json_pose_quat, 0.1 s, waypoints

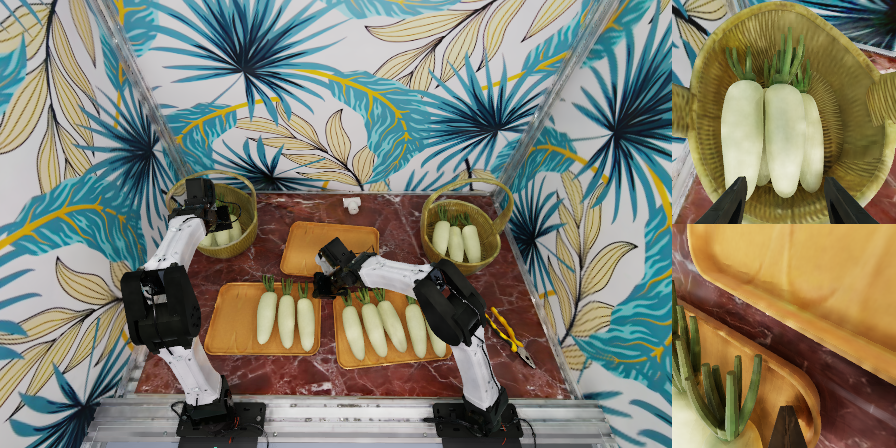R 316 94 19, 4 57 -82, 23 -81 -54, 0. L 489 396 147, 59 19 -79, 30 -95 -1, 55. Camera -100 37 889, 62 0 -79, 0 -100 1
{"right": {"position": [0.316, 0.094, 0.019], "rotation": [0.293, -0.949, -0.103, -0.053], "gripper": 0.000}, "left": {"position": [0.489, 0.396, 0.147], "rotation": [0.055, -0.934, -0.142, -0.323], "gripper": 0.055}}

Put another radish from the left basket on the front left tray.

{"right": {"position": [0.306, 0.078, -0.005], "rotation": [0.253, -0.963, -0.094, -0.026]}, "left": {"position": [0.497, 0.396, 0.123], "rotation": [0.063, -0.946, -0.153, -0.280], "gripper": 0.054}}
